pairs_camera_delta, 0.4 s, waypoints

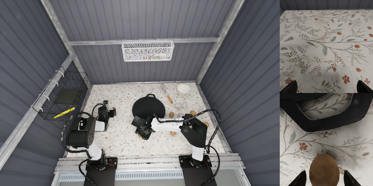R 10 311 859, -20 54 82, 85 51 -13, 54. L -261 133 969, -6 -37 93, 100 -5 5, 86. Camera 890, -2 -64 -77

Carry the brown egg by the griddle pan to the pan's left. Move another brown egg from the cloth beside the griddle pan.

R: position x=+28 y=-30 z=-45 rotation rx=+0.4 ry=+0.9 rz=-2.5 grip=+1 | L: position x=+51 y=+38 z=-33 rotation rx=-3.9 ry=+6.1 rz=+3.1 grip=-15
